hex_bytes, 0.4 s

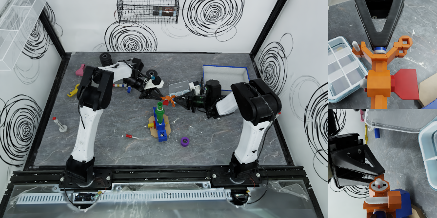R 82 777 545, -91 29 29, 27 96 -9, 12. L 2 794 570, 83 49 -26, -31 2 -95, 13. Camera 860, 2 85 53, 100 -3 0

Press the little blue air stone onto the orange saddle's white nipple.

7F77F982C80580A7FDFFF8068007FC80881A7FFFFF
